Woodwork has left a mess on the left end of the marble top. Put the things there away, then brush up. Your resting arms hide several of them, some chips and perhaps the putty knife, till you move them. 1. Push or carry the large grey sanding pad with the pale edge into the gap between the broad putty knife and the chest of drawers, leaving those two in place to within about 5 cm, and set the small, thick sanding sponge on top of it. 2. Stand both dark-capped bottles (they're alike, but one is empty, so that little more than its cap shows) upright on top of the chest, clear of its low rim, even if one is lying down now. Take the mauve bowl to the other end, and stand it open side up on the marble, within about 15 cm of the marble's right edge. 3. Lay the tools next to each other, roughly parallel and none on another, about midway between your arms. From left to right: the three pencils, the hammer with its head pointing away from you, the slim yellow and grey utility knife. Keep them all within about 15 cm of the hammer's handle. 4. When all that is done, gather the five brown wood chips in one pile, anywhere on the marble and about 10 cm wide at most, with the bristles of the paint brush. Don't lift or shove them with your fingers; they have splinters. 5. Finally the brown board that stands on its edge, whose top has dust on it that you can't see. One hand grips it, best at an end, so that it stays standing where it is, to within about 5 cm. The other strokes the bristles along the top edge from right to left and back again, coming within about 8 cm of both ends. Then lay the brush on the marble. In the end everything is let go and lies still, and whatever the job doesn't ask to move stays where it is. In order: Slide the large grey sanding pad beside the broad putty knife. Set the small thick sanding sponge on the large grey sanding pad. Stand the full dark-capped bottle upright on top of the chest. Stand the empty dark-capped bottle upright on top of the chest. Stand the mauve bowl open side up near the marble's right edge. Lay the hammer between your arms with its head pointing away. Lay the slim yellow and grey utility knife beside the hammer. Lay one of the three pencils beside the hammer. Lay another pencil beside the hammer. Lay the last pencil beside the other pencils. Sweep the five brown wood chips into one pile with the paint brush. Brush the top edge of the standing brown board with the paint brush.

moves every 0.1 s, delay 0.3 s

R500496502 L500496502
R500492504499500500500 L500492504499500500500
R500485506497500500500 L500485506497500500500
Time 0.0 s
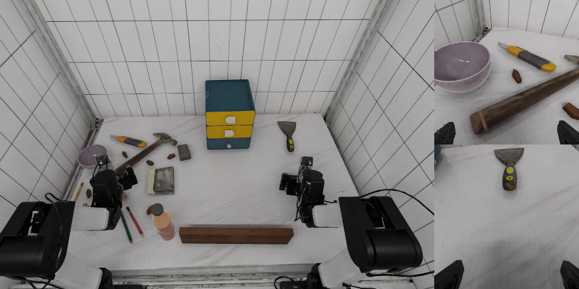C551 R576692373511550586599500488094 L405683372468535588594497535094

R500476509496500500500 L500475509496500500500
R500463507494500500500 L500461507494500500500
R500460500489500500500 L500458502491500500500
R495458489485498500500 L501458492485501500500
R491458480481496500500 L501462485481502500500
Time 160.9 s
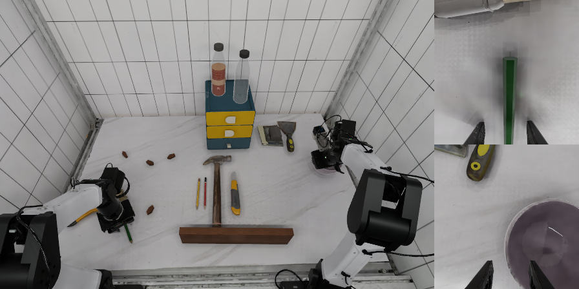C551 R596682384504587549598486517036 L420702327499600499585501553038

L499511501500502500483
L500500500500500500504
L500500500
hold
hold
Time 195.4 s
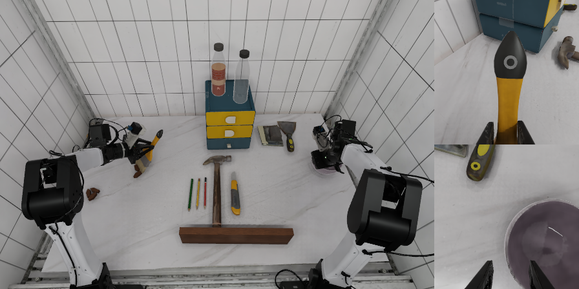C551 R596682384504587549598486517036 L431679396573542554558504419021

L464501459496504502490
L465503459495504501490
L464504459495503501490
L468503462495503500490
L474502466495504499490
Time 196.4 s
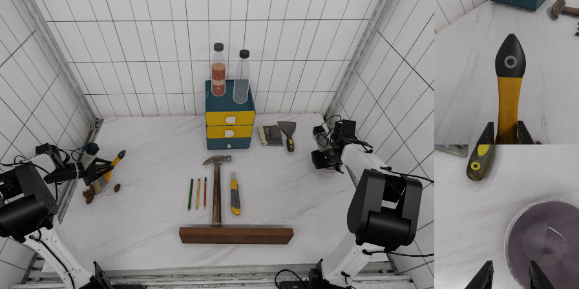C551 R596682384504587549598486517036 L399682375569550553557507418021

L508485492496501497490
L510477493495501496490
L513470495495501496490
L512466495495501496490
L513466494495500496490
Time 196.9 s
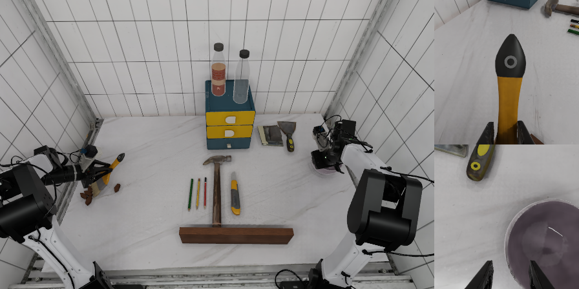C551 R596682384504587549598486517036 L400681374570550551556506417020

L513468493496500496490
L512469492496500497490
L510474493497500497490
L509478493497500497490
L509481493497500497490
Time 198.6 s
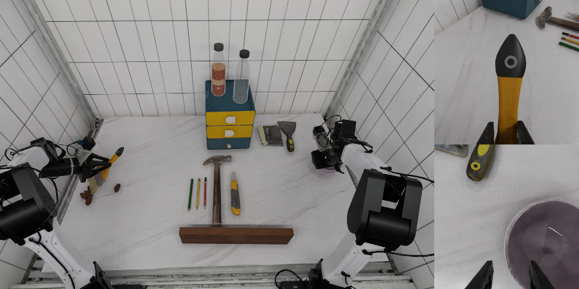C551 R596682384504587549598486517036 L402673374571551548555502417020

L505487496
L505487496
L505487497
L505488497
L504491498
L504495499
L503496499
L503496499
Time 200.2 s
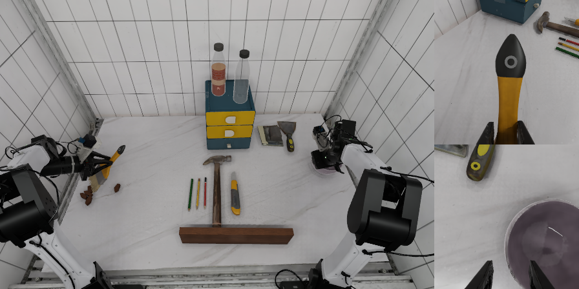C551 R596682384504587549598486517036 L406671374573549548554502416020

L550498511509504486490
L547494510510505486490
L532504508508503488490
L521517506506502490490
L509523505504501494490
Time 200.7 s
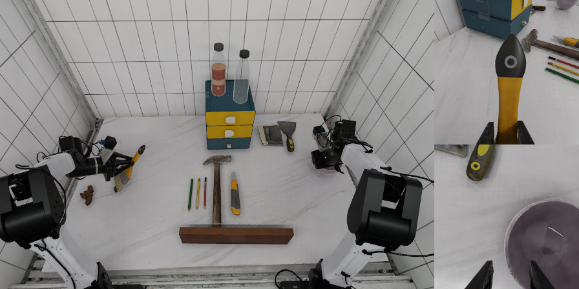C551 R596682384504587549598486517036 L426674376581537545550497413020

L504528505503501496490
L501528503502501497490
L502527500
L501525498
L501526498
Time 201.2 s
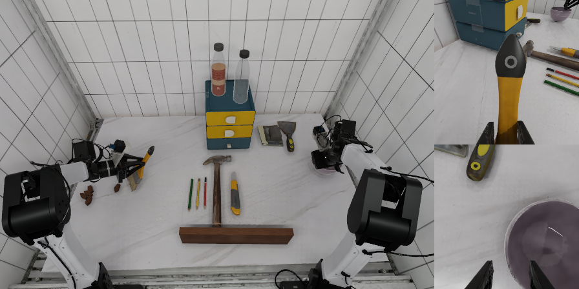C551 R596682384504587549598486517036 L431678378584528546548498413020

L493524497
L486523497498498502490
L477523492498498502490
L468523488497498502490
L459524484497497502490
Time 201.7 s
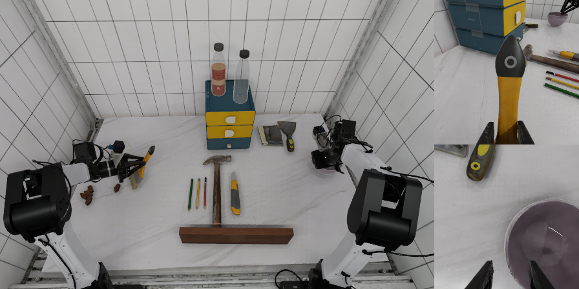C551 R596682384504587549598486517036 L431678378586525545547500412020

L456525479496498501490
L461526476496500501490
L466526474495501500490
L474528474494502501490
L480529474493502502490
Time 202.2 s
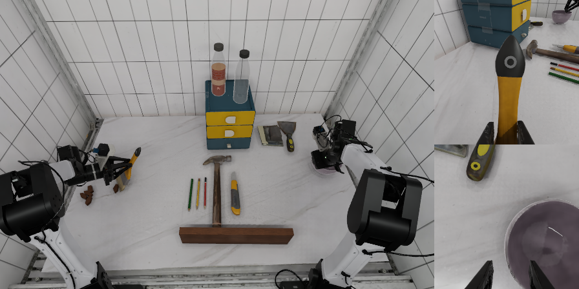C551 R596682384504587549598486517036 L415677376583525550551503414020

L487530476492502503490
L491530478492502503490
L495530482491502503490
L497530486491502502490
L499522489491502502490
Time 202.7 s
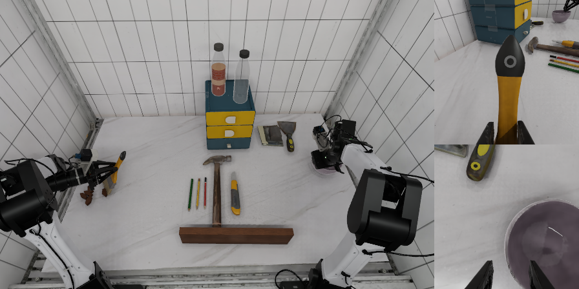C551 R596682384504587549598486517036 L407677371583523550551505414020

L500514491492501502490
L501503491492501502490
L503492493493501501490
L503484493493501501490
L502477495495500501490
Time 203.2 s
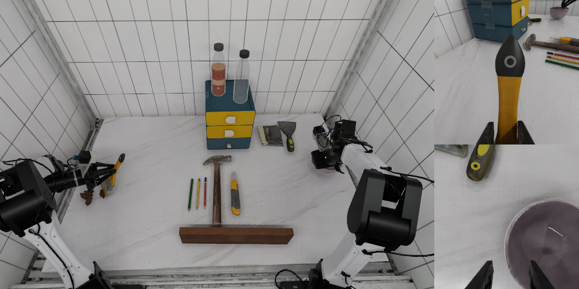C551 R596682384504587549598486517036 L406678370583525549549505413020

L501479495496499500490
L502485495496499499490
L502494495495500498490
L502499496495500498490
L501501496496500499490
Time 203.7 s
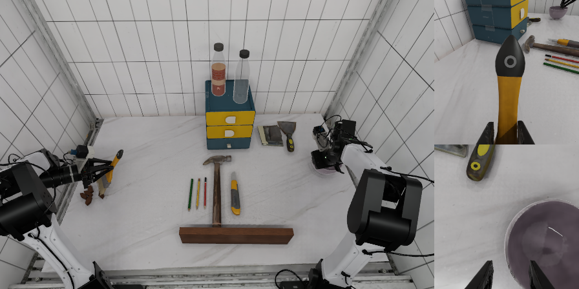C551 R596682384504587549598486517036 L406670369583528549549505413020

L501503496496500499490
L501503496496500499490
L501503496496500499490
L501503497497500499490
L501503497497500499490
L501503497497500499490
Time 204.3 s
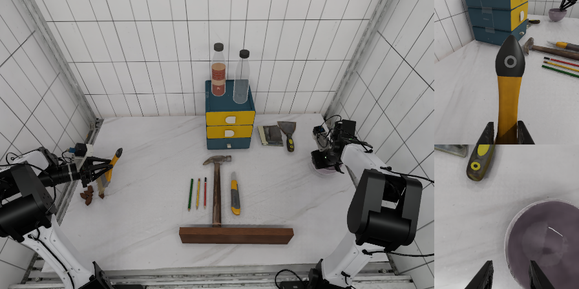C551 R596682384504587549598486517036 L406669369583528548549504413020

L501503497497500499490
L500503497497500499490
L500503497497500499490
L500503497497500499490
L500503498
L500503498
L500503498
L500503498
L500503498
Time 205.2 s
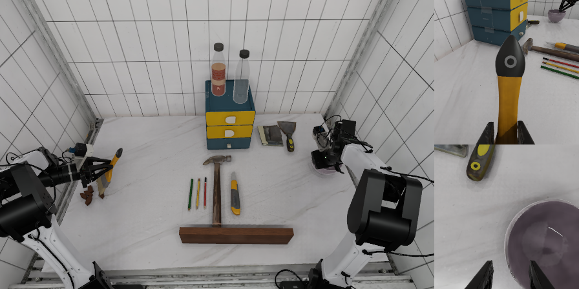C551 R596682384504587549598486517036 L407669369583528548549502413020

L500504498
L500504498
L500503498
L500503498
L500504498
L500504498
L500504498
L505507496497501501490
L510512495496503502490
L523514492495506504490
L534515490495509506490
L532523490495509506490
L524531493496507505490
L510537495497503503490
L503541497497500502490
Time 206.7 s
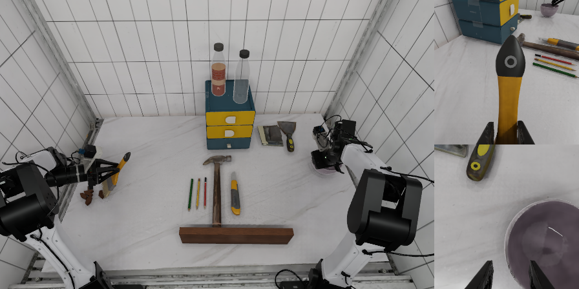C551 R596682384504587549598486517036 L417673366586535538540500408020

L500536499
L499533499
L499525499
L499524498
L493522497497500502490
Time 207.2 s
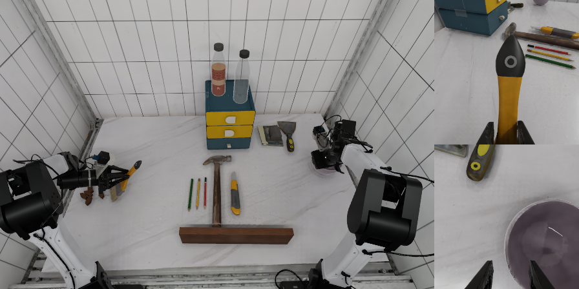C551 R596682384504587549598486517036 L419680366586537537540500408020

L485521497497500503490
L475524495496500506490
L466527493495501509490
L464529489494502511490
L467530486493503511490
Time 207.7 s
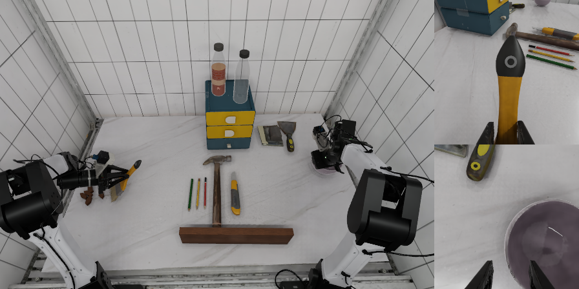C551 R596682384504587549598486517036 L415681366585538538541500409020

L476528485493503508490
L483526486493503506490
L490523488494503504490
L495521490495503503490
L498512492496502502490
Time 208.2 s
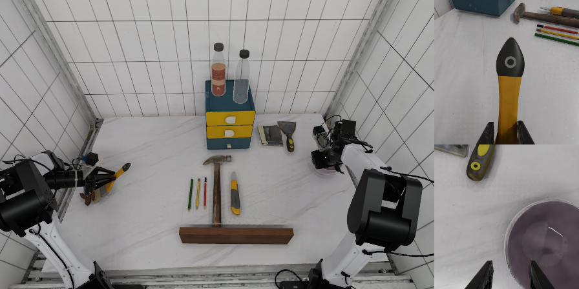C551 R596682384504587549598486517036 L405683365580546538541502409020

L499503494497502502490
L502491495497502502490
L505480496497502501490
L506472497
L506468497
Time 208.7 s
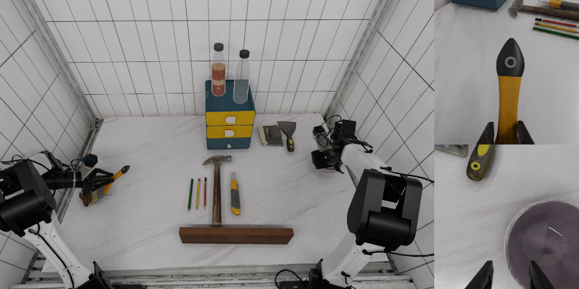C551 R596682384504587549598486517036 L404684364580549535540501408020

L507474496
L507482495
L506491494497500498490
L504495495497500499490
L503496496
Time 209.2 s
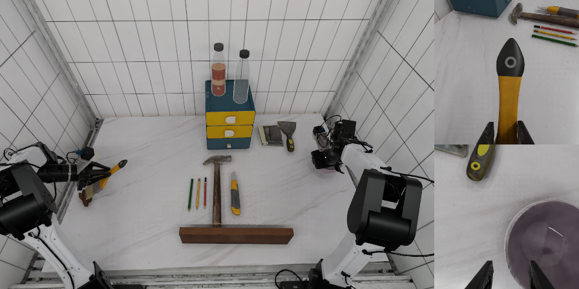C551 R596682384504587549598486517036 L404674365579550535539503408020

L503497497
L503498497
L503498497
L503498497
L503498497
L503498497
L503498497
L502499497
L501500498
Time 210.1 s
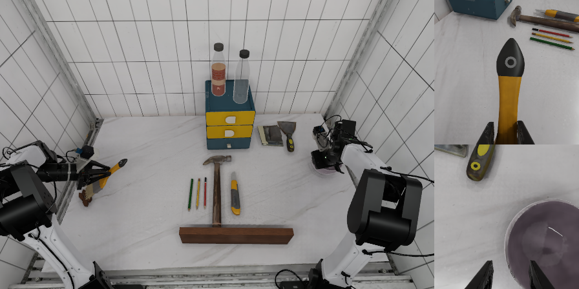C551 R596682384504587549598486517036 L405673364579550535539502408020

hold
hold
hold
hold
hold
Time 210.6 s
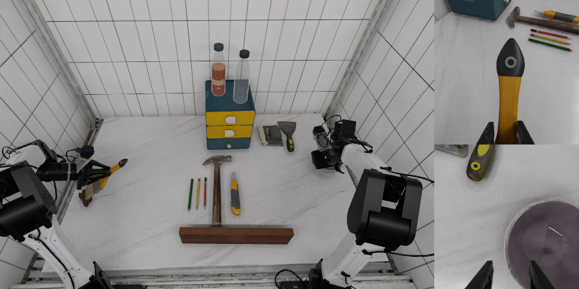C551 R596682384504587549598486517036 L405673364579550534539501408020

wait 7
L504511502498504502490
L509520503496507505490
L523530508495516513490
L534539514495523519490
L544546518496530526490
L549550519498534531490
L540551516499529529490
L530551514501524527490
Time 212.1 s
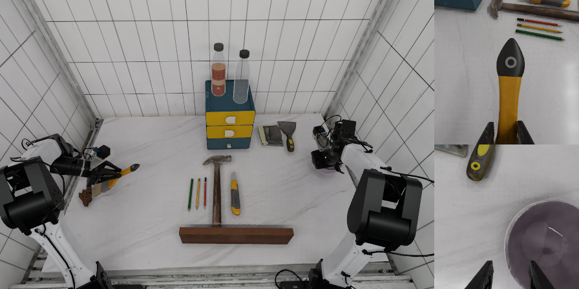C551 R596682384504587549598486517036 L418680366576563513516501401020

L511552508500513518490
L497552505500506512490
L491543505500501507490
L492536504500500504490
L494529505
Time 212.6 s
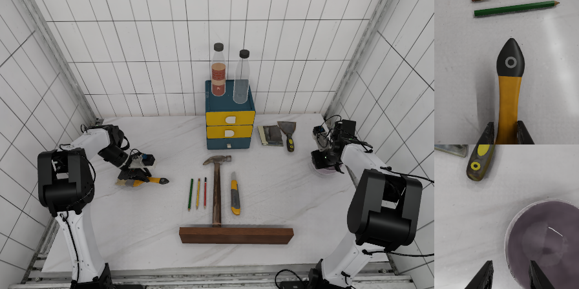C551 R596682384504587549598486517036 L434695369557582490483500401020

L494532505
L494534504
L494537504
L494535504
L493533504
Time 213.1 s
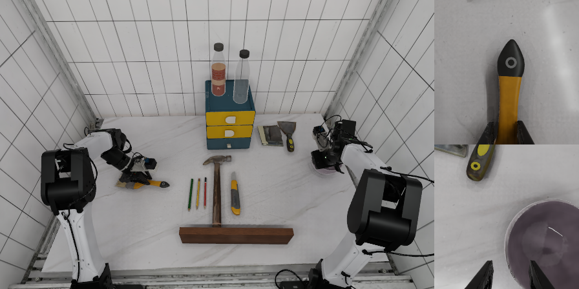C551 R596682384504587549598486517036 L433698368556582490484499401020

L492525505
L492518505500501503490
L492512506501501503529
L491506507502501503529
L485488508502500503524
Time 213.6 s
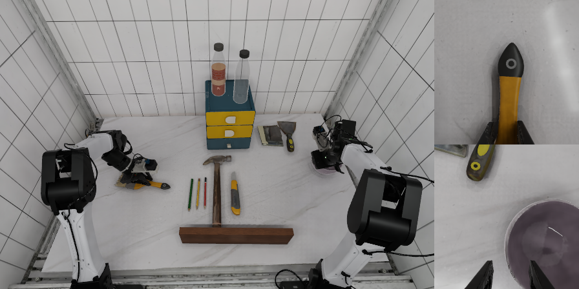C551 R596682384504587549598486517036 L434699368556582490484499401020

L480470509502500502500
L484463503491489510509
L493463493480478518509
L500476484473465526508
L504485480470458531500
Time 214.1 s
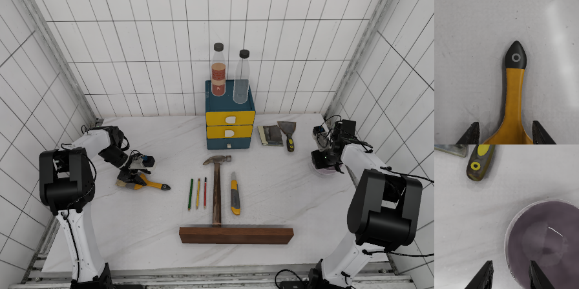C551 R596682384504587549598486517036 L429692371553584492487500401052

L501497480473451536500
L495504484477447539500
L491508491485443541500
L490508496492441542500
L490506499500440542500
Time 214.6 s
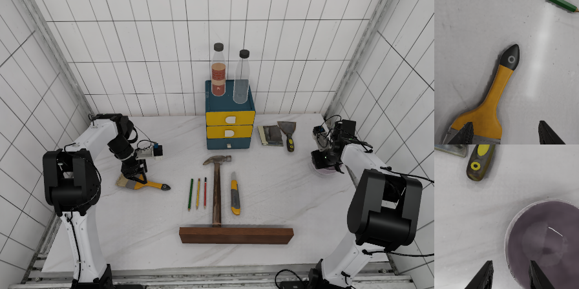C551 R596682384504587549598486517036 L433687365528594480535471411060

L490503503506440542500
L490500506514440541500
L490497509520441540500
L491494510526441538500
L491491513532442536500
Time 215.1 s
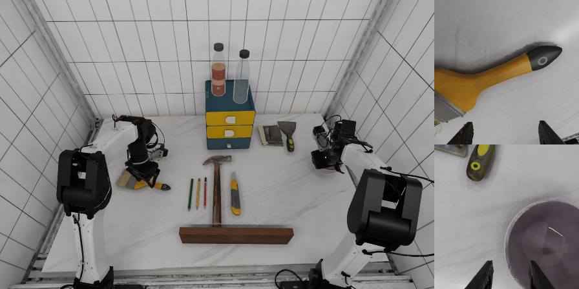C551 R596682384504587549598486517036 L434689361493597478590497457060

L492489515538444533500
L493486516543445531500
L496486517548447527500
L498486518552449524500
L499489518554454520500
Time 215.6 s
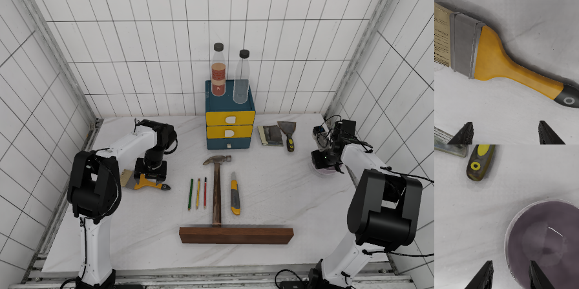C551 R596682384504587549598486517036 L436688361461592491589540523060

L501490519555457516500
L500491518550465512500
L501491517546471508500
L498494515536479506500
L498495514528485505500
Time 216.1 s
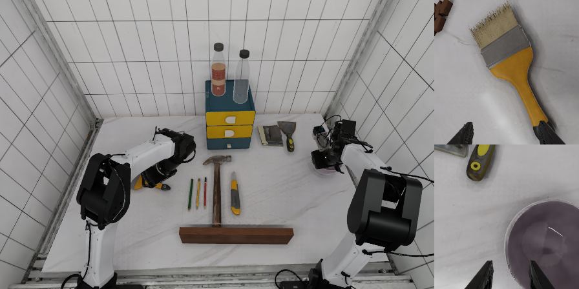C551 R596682384504587549598486517036 L440686364440579510551528581060

L496494513520491504500
L496494511514495504500
L496496509510498504500
L496496508507499504500
L496496507506500505500
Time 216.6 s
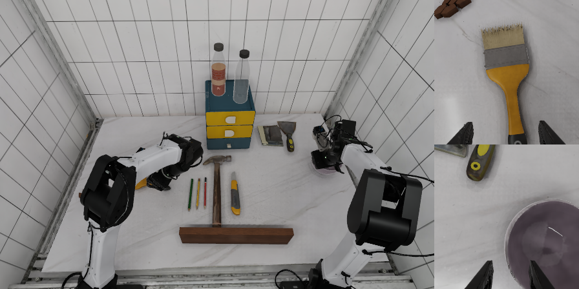C551 R596682384504587549598486517036 L440685365434573519533505594060

L497496507505501505500
L497496508505501505500
L497496507505501504500
L497496507504501504500
L497496507504501504500
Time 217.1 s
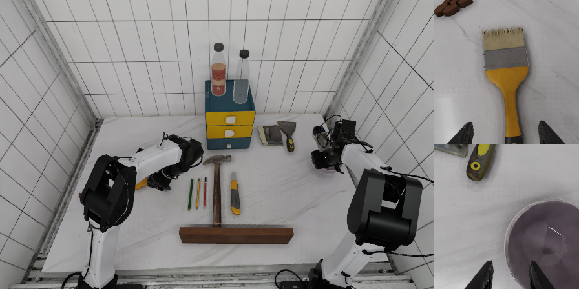C551 R596682384504587549598486517036 L440685366434572519531503595060

L497496507504501504500
L497496507504501504500
L497496507504501504500
L497496507504501504500
L497497507504501504500
L498498506503501503500
L500500504
L500501503
L501501502
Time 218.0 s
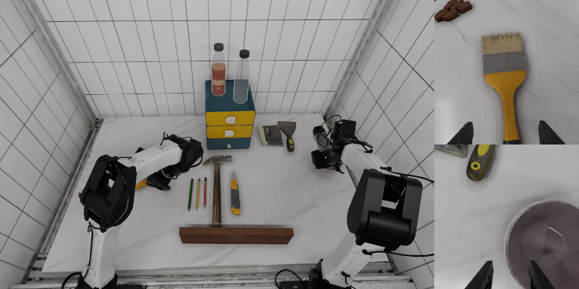C551 R596682384504587549598486517036 L439684367432570522532502595060

L501501502
L501502502
L501502502
L501502502
L501502502
L501502502
L501502502
L501502501
hold
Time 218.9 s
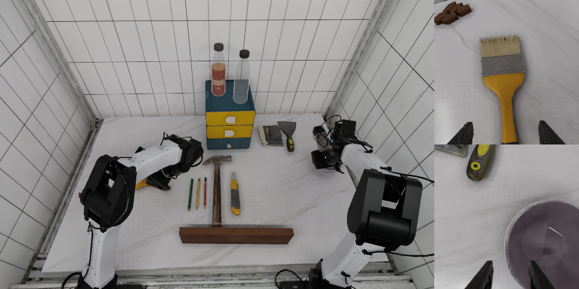C551 R596682384504587549598486517036 L439684367431569523532501595060

hold
L498512500499498501500
L497522500498497501500
L494536500497493501500
L491547499496490500500
L489546498496492500500
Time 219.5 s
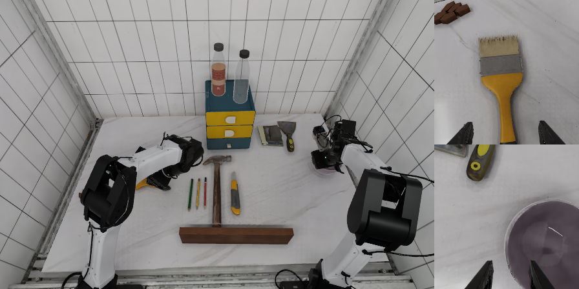C551 R596682384504587549598486517036 L440686368431569523531500595060

L487540498497494499500
L489530498498496499500
L492524499498498499500
L494522499
L493522497497499500500
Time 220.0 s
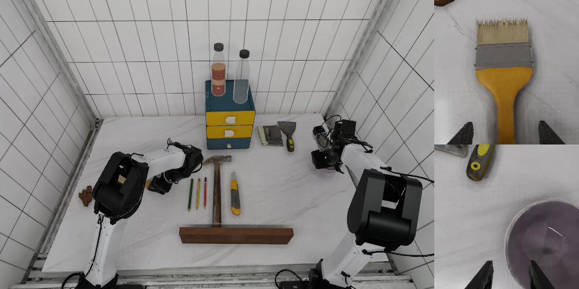C551 R596682384504587549598486517036 L437697368429568517525502597060

L492521497497499500500
L491521497496499500500
L493517497496499501460
L494516496496499500460
L494516496495499500460
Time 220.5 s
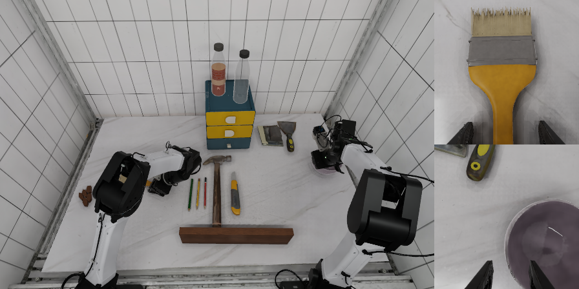C551 R596682384504587549598486517036 L436701369429568518525500597060

L495516496495499499479
L496516496496499499481
L496515495496499499481
L496516495495499499481
L496516496495499499490
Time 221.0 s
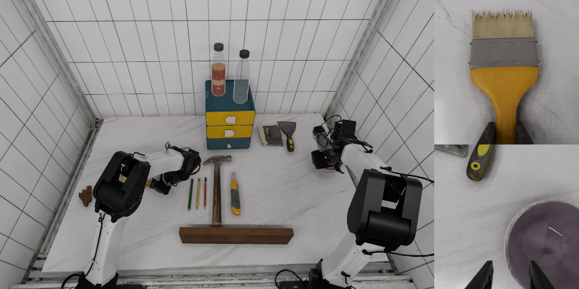C551 R596682384504587549598486517036 L435701369429568518525500597020

L496516495496499499490
L496516495496499499490
L496516495496499499490
R499488502501500501512 L496516495495499499490
R498477504503501502512 L496516495495499499490
R496474490499507509517 L497502497497499499490
R494474476495513515511 L498488499498499498490
R489487451488523524506 L504472498496502497490
R485498434482530530500 L510455497494504496490
